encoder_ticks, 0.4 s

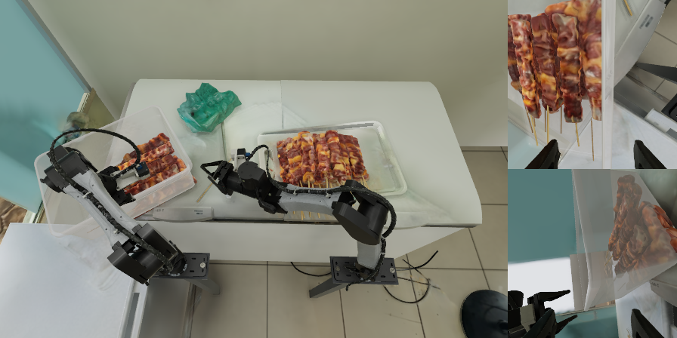R joints 63 110 68 30 -3 89, 253 202 196, 40 89 -20, -8 -18 -98, 61. L joints 48 72 79 -90 17 107, 172 427 224, 30 -11 -95, -83 -51 -20, 61. Camera -151 34 973, 47 3 -88, 3 -100 -2
2766,3298,2824,2394,2018,3061,61,2596,2871,2952,1019,2244,3268,61

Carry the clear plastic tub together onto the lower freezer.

2783,3323,2815,2451,2045,3070,60,2596,2871,2952,1019,2244,3268,60
